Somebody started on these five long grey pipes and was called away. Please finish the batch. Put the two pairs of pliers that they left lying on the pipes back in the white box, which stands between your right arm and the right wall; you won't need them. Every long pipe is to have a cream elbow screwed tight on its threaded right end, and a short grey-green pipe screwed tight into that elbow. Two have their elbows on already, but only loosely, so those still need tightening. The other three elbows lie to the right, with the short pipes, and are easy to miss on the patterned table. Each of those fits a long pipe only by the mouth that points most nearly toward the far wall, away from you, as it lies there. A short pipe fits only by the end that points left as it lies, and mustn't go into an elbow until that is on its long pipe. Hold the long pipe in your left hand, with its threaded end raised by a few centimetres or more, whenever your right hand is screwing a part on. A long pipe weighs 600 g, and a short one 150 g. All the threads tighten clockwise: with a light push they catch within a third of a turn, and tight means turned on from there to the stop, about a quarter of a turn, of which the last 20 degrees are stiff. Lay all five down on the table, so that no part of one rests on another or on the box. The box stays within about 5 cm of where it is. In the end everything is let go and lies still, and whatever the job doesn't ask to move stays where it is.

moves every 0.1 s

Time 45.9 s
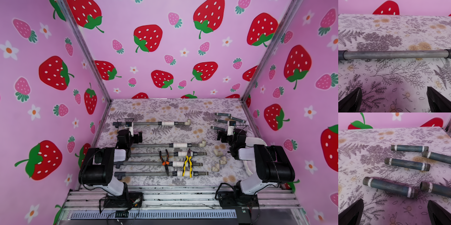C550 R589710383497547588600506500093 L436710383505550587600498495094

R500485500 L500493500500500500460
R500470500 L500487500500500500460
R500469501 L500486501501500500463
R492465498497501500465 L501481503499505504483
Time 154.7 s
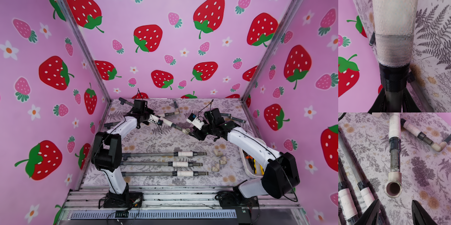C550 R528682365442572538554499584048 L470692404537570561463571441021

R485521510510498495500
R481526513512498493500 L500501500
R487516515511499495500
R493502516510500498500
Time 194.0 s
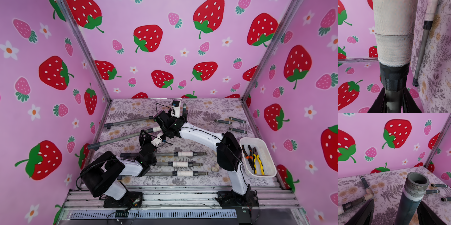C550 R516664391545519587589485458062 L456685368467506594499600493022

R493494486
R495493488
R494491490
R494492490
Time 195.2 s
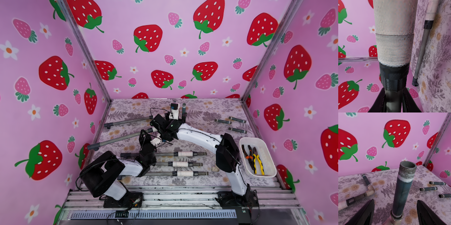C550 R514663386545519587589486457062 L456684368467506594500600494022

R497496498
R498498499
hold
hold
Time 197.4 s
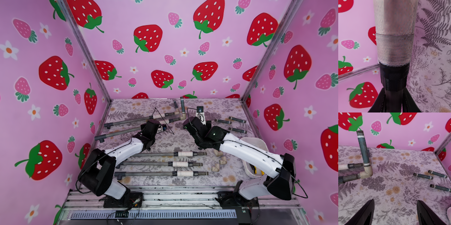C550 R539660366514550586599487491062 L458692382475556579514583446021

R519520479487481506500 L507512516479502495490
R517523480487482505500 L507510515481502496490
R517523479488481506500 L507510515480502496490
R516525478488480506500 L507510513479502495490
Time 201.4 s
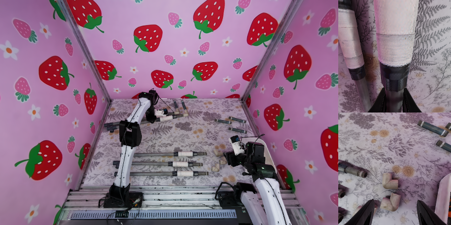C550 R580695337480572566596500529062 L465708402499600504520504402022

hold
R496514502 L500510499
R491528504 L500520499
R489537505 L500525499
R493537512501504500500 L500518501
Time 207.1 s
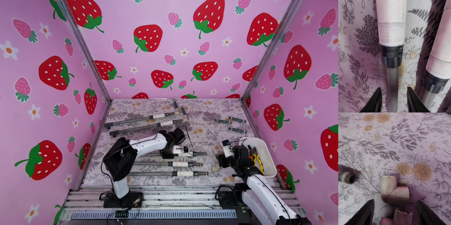C550 R575715342480572566596501528062 L493716344496599515500515401036

L508498504503499498500
L506497505503500498500
L507497505503500498500
L507497505503500498500
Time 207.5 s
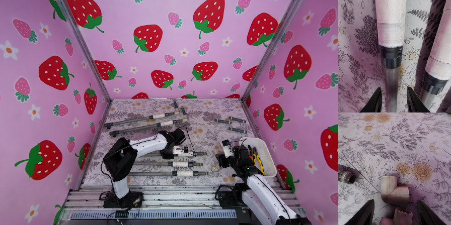C550 R575715342480572566596501528062 L493716344496599516501516401036

L507497505503500498500
L506497505502500498500
L505497504
L504498504
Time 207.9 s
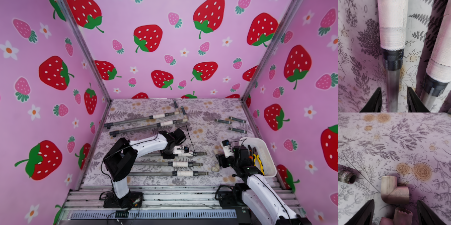C550 R575715342480572566596501528062 L494716344497598517501517401036

L503498503
L503498503
L502498502
hold
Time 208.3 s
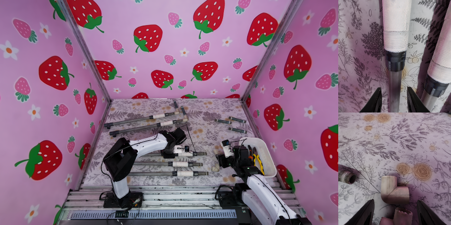C550 R575715342480572566596501528062 L495715345498598518501518402036

hold
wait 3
R497508509 L499513502
R493516518499501500500 L500525504501500500500
R494517519 L500528503
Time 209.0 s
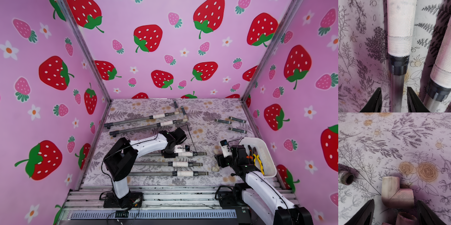C550 R573720343480576562596501529062 L496716346500598520501520402036

R497509517503502501500 L496528500
R500498517507503501500 L496522499
R500500511505502501500 L496518500
R500501509503502501500 L495518499
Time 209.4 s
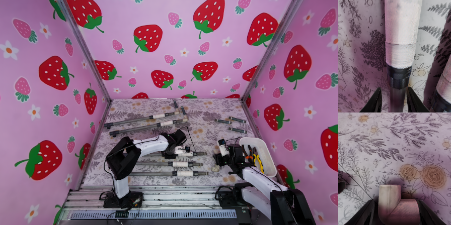C550 R573722346480575563596501529062 L497720347501598521502521402036

R501499506503501501500 L493520497498501503500
R501499503502501501460 L492518497498501503500
R501499502502501501460 L492515496498501503500
R500499502502501501460 L492513496498501503500
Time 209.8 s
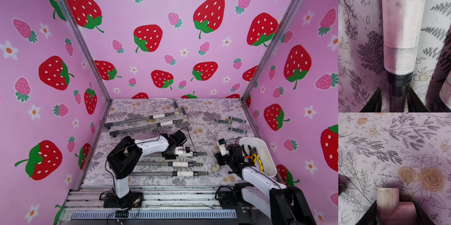C550 R573722347481574564596500528045 L497722347501598521502521402036

R500499502501501501460 L492512496498501503500
R500499502501501501460 L491512496497501504500
R500499501500501501460 L491512496497501504500
R500487501 L492511496498501503464
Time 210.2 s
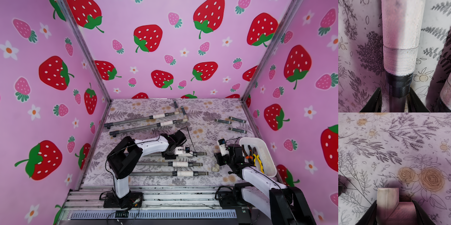C550 R573722347481574565596501528045 L497723347501598521501520402028

R500474501 L492511496498500503464
R500468502504498497490 L493494498499500503480
R500467503508495493490 L493479498499500503479
R500477499508494489490 L493465498498500503479
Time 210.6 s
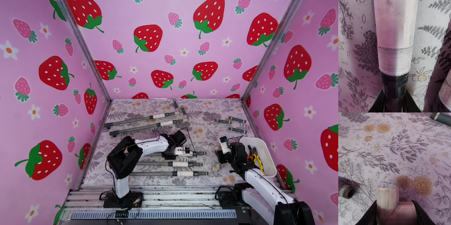C550 R573714349480570569596499528045 L497723347501598520501520402022

R499481498509492486490 L489452503
R499479501511492485490 L487441509
R500479502511493485490 L488438513504501499490
R499479504511493485490 L483439519504503496490
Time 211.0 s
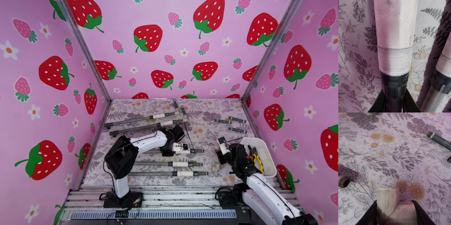C550 R571708348482563576592484535045 L492714348497599515502515401022

R498480505511493484490 L477444521503505495490
R497479507512493484490 L472450524501506494490
R496476509514493485490 L470452525501507494490
R495474511515493485490 L473451524502509493490
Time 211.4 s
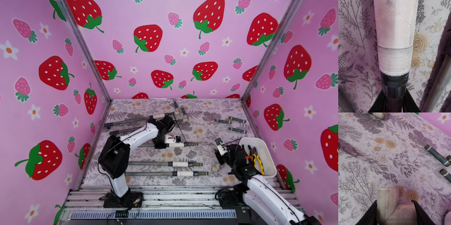C550 R569704349484558580586469541045 L481707356499599511502511401022

R495472512517493486490 L476450523503511492490
R494472513517493486490 L477449524503511492490
R494472513517494486490 L476448524503511492490
R493473512517494486490 L476450524503511492490
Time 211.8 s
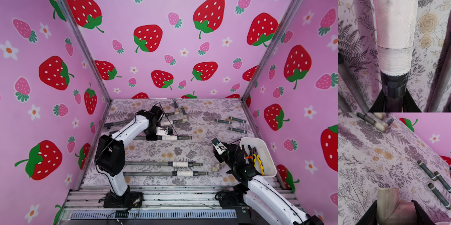C550 R567698351483549586578453542045 L471698364505599509497509400022

R492473512517494486490 L475454522502511493490
R492474511517494486490 L474459521500511494490
R491475511517494486490 L475463519499511494490
R489474511519493484490 L486469511500509495490
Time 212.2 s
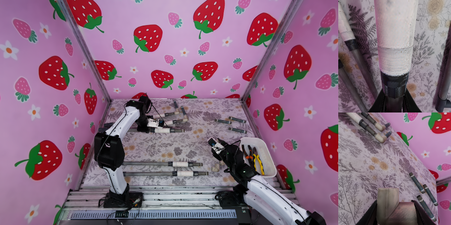C550 R564693353482540590570440540045 L462691372509599507493507401022

R486472512521491482490 L496475502502508496490
R483469512523491481490 L504479496502506497490
R481466512524490481490 L508480496502505497490
R480465510525490481490 L508480499504504497490
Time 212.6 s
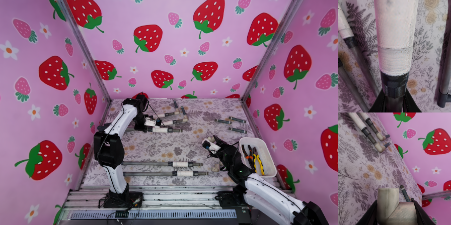C550 R558688356477527593551422536045 L459690372511599504489505401022

R480464510526490482490 L508479501505503497490
R479464508526490482490 L507481502505502497490
R477465507526490482490 L504485502504501498490
R475464505526489482490 L501489500503500499490
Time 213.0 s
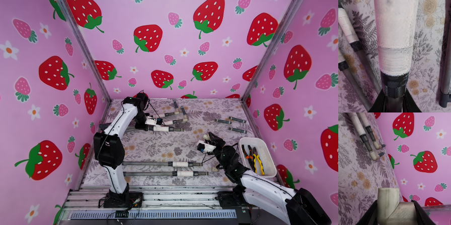C550 R552684359472517594534410526045 L461687373513599505486507401022

R475464504527489483490 L499492499
R474464504527488483490 L499493499
R473465503527488483490 L499494500
R471466501527487483490 L500497501
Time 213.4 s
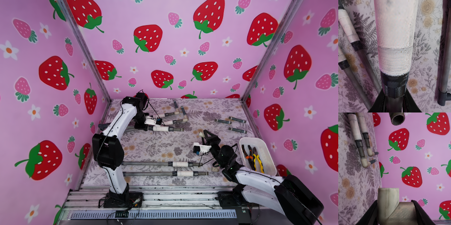C550 R545680361462505592511401509045 L461685372513599506486508401022

R470464501527487483490
R477466500522490489490 L500501502
R477466501522490490490 L500501502
R478467501521491491490 L500501502
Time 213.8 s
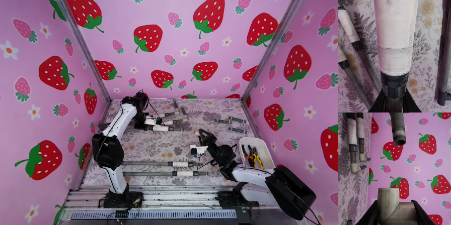C550 R538676361453497588497400495045 L461685372513599506486508401022

R477472502520491491490 L500501502
R483475501516494494490 L500501502
R485477501515494495490 L500501502
R486479501514495496490
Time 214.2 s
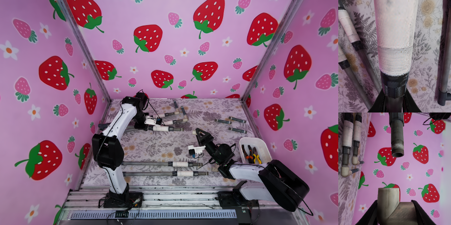C550 R535675361447493585490402485045 L461685372513599507486508401022

R485481501513495495490
R485483502513495495490
R485482501513495495490
R486483501512495496490
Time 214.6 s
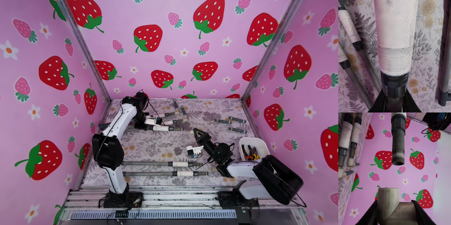C550 R531675362443490581484404477045 L461685372513599507486509401022

R489483501510496497490
R492483501509497499490
R494484501507498500490
R495486501506499500490
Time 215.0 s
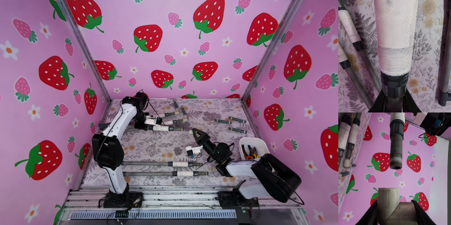C550 R530674362441489580483405473045 L461685372513599507486509401022

R496487502505499501490
R496487502505499501490
R497489502505499501490
R498493501
